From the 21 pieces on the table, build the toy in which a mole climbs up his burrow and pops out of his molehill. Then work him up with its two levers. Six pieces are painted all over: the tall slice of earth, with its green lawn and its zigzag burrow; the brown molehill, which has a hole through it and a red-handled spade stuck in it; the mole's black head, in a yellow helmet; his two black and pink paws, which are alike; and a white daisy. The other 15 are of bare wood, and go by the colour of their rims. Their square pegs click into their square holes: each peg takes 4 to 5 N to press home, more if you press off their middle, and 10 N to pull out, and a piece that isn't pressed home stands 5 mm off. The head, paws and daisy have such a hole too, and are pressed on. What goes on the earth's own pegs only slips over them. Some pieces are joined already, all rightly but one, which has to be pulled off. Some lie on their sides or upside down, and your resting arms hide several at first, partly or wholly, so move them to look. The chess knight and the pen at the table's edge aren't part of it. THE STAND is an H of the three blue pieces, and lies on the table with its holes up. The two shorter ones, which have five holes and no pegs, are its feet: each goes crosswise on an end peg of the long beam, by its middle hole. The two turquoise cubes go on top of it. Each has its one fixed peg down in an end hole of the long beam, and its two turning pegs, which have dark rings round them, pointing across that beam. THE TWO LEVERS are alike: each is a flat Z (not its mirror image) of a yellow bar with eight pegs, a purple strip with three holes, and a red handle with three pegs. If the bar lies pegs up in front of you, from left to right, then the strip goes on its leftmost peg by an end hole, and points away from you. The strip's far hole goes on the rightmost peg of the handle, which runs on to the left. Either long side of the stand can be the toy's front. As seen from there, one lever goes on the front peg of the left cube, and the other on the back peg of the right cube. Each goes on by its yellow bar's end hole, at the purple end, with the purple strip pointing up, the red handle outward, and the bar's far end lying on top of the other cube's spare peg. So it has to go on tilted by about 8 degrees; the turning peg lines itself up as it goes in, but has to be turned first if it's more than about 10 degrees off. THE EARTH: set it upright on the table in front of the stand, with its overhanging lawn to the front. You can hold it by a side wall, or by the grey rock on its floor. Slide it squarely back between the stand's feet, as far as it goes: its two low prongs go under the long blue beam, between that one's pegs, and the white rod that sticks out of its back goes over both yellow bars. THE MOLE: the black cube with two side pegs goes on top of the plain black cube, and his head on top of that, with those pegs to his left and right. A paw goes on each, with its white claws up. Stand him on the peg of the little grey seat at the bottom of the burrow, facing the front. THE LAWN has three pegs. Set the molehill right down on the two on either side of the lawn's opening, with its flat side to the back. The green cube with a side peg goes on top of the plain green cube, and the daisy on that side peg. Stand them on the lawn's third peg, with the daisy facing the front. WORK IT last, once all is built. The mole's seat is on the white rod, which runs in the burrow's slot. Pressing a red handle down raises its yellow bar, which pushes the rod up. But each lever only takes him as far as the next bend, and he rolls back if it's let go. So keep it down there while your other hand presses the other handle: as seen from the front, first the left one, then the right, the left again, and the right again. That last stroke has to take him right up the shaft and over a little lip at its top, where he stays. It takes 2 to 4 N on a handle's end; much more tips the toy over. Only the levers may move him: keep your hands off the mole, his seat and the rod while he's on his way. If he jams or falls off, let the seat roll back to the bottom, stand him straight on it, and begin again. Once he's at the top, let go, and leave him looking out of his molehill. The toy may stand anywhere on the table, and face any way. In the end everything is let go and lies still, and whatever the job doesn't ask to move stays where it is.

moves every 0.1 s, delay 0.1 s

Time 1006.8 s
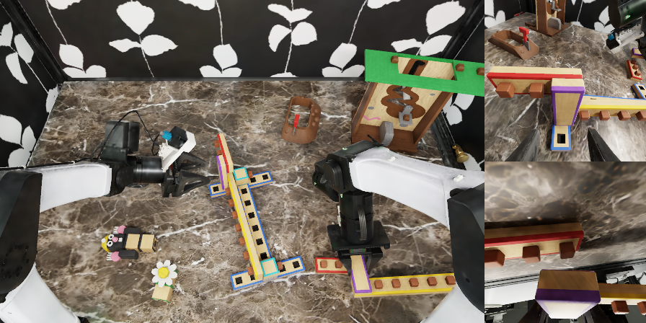C558 R556666282517583447598481502031 L478656335591537517524484404049

R499503495496503499490
R499501494496503498490
R499499494496503498490
R500498493496503498490
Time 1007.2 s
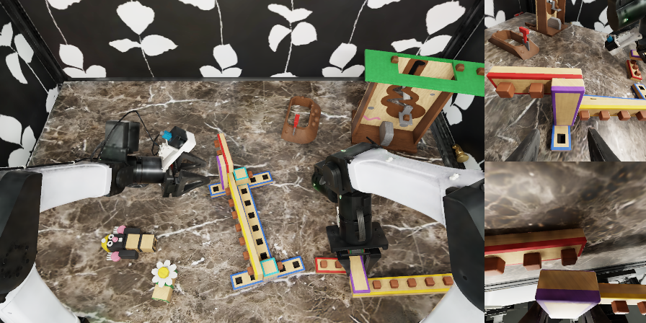C558 R555668282517583447598481501031 L478656335591537517524484404049

R500498493496503498490
R500498493496503498490
R500498493496503498490
R500498493496503499490
R500497493496503499490
R500497493496502499490
R500497494496502499490
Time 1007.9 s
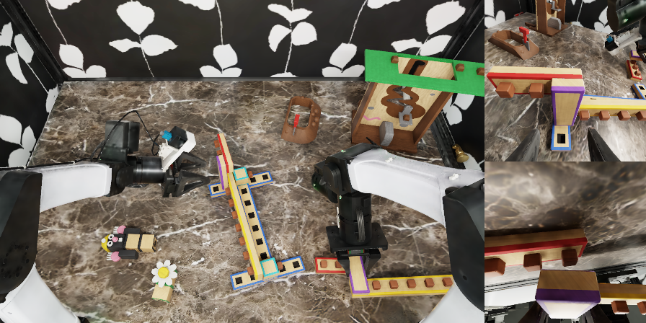C558 R555668282516583447598481501031 L478656335591537517524484404049

R500497494496502498490
R501497494496502498490
R500497494496502498490
R501497494496502499490
R500497494496502499490
R501497494496501499490
R500497494496501499490
R500497494496501499490
R500497494496501499490
R501497494496501499490
R501497494496501499490
R501497494496501499490
R501497494497501499490
R501497494497501499490
R501497494497501499490
R501497495497501499490
R501497495497501499490
R501500493495502498490
R502503492494502498490
R502504492493502498490
R502505493495501498490
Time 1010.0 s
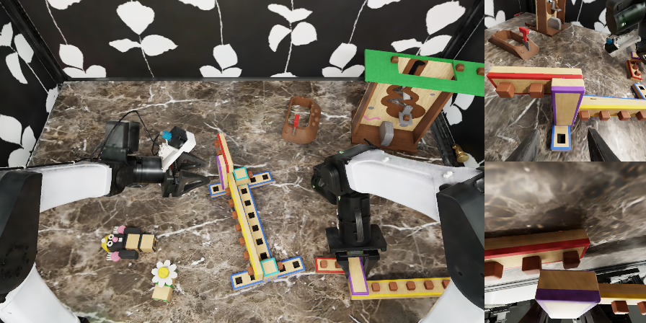C558 R555669281516582444598480500031 L478656335591537517524484404049

R501506496497501499490
R501505497
R500506499
R500506500
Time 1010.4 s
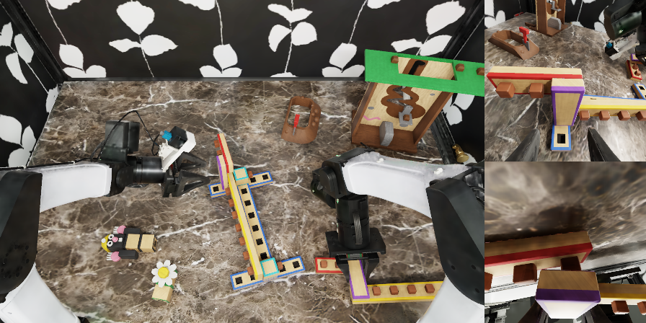C558 R556671280517580442598479501031 L478656335591537517524484404049

R499503500
R500500500
R500500499
hold
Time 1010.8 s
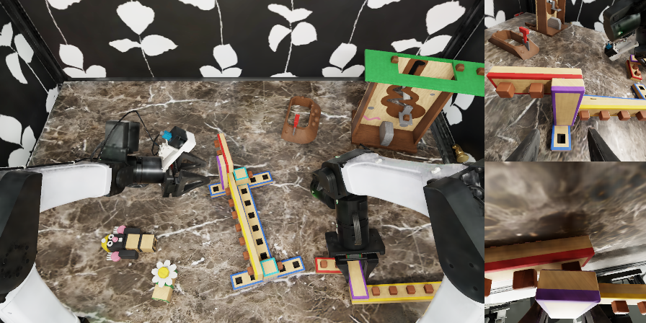C558 R556672280517580442598479501031 L478656335591537517524484404049

R500500500
hold
R501500499
R502500499500501499490
R505500497499498497490
R508499495497495496490
R509499493496494496490
R510499493495501494490
R510499492495509493490
R510499492495502494490
R510500492495493495490
R507501493496496496490
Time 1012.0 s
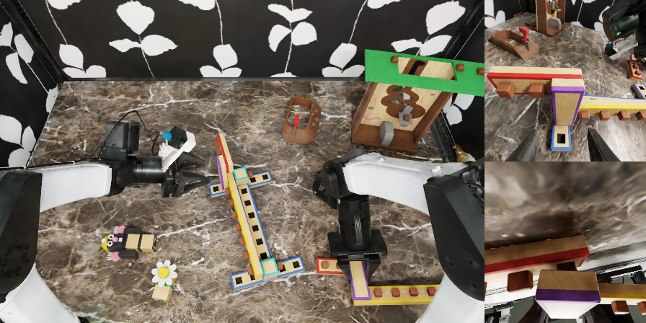C558 R557671279518578440597477498031 L478656335591537517524484404049

R506502495497503496490
R505502497498503497490
R504502496498500497490
R505502496498499497490
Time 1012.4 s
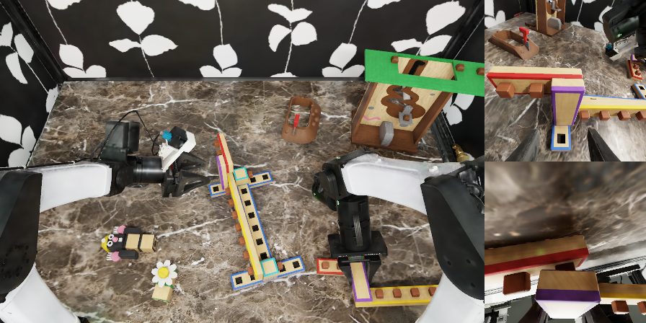C558 R557671278519577439597476500031 L478656335591537517524484404049

R505502496498499497490
R505502496498499497490
R505502496498499497490
R505502496498499497490
R505502496498499497490
R505502497498499497490
R505502497498499497490
R505502497498499497490
R505502497498499497490
R505502497498499497490
R505502497498499497490
R505502497498499497490
R507504494503500502490
R509505491508500507490
R507508493513500512490
R502509501517500515490
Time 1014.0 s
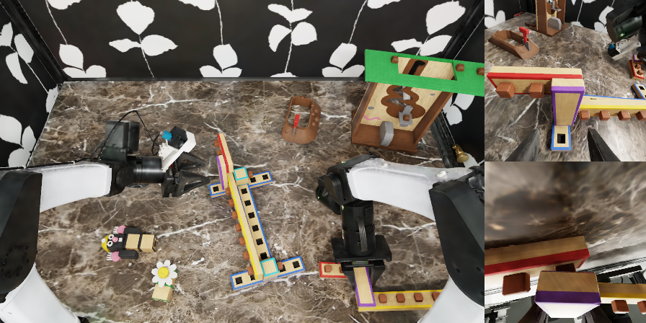C558 R559672275517579441597478499031 L478656335591537517524484404049

R494511512519499517490
R490511516520499517490
R490511517518498515490
R490510517516498514490
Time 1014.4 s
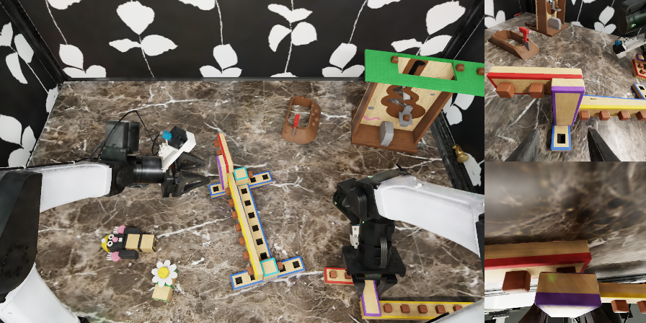C558 R561674273508587451599489496031 L478656335591537517524484404049

R490512518512498510490
R490515519510498507490
R491516517510499507490
R492518516512499509490
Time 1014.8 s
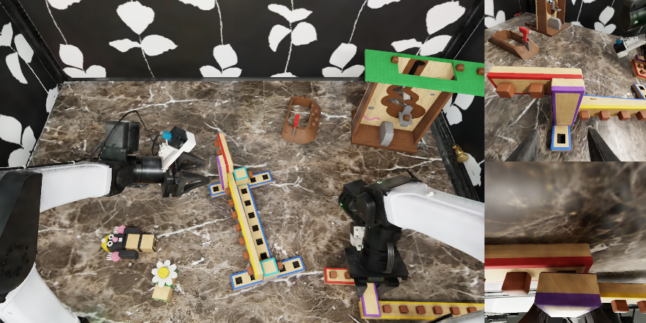C558 R561674273504589455600493496031 L478656335591537517524484404049

R491518519509499506490
R489516521505498501490
R490514520505499502490
R491514519509499505490
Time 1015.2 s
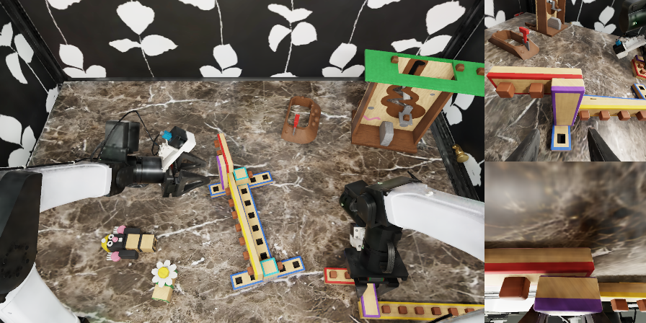C558 R561675273504588453600494496031 L478656335591537517524484404049

R490507518512500507490
R488500518512500507490
R489500519511500506490
R489500519510500506490
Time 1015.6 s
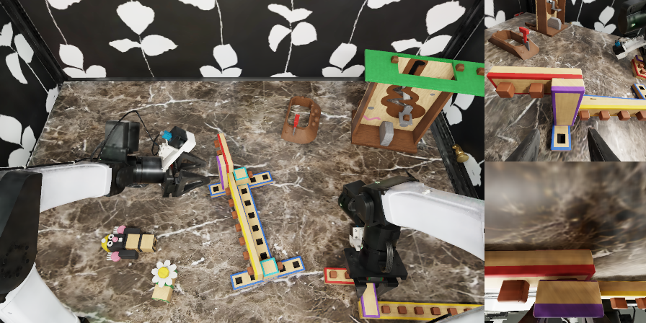C558 R561676273504588453600494496031 L478656335591537517524484404049

R489500519510500506490
R489500519510500506490
R489500519510500506490
R489500519510500506490
R489500519510500506490
R490501517509500505490
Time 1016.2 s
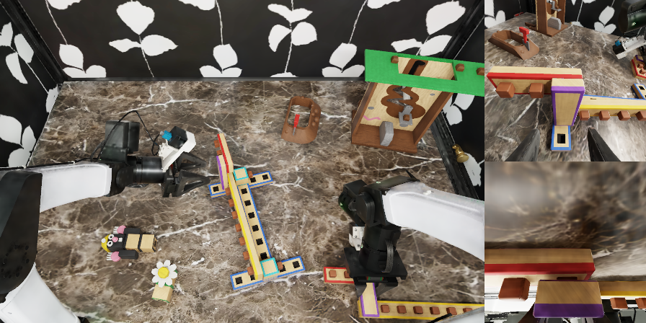C558 R561675274503589455600495496031 L478656335591537517524484404049

R492501514507500504490
R495501511504499502490
R495501510504500502490
R495501510504500502490
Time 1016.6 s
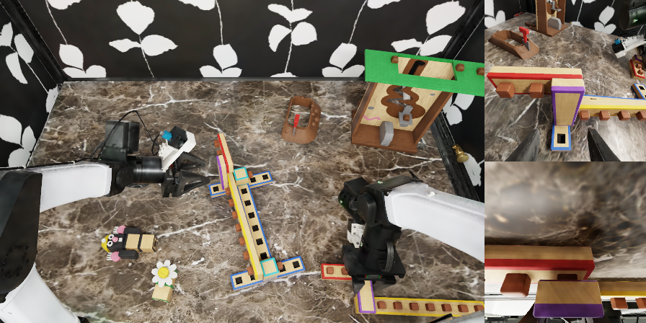C558 R560675275501591458600497496030 L478656335591537517524484404049

R495501510504500502490
R495501510504500502490
R495501510504500502490
R496501509504500502490
R497501507503500501490
R498501506
R498501506
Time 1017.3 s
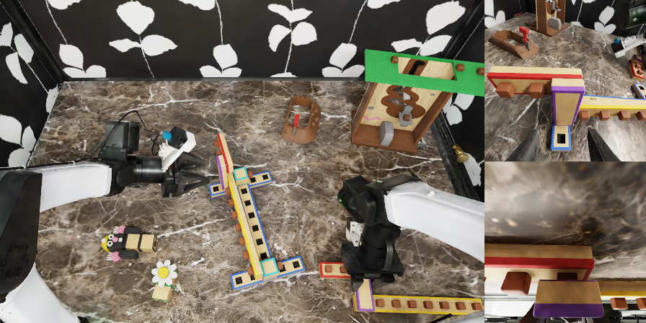C558 R559675276500591459600498496030 L478656335591537517524484404049

R498501506
R498501506
R498501506
R498501505
R499501504
R499501503
R499501502
R499501502
R500501502
R500501502
R500501502
R500501502
R500501502
R500501502
R500501502
R500507503498500501490
R500514504495500500490
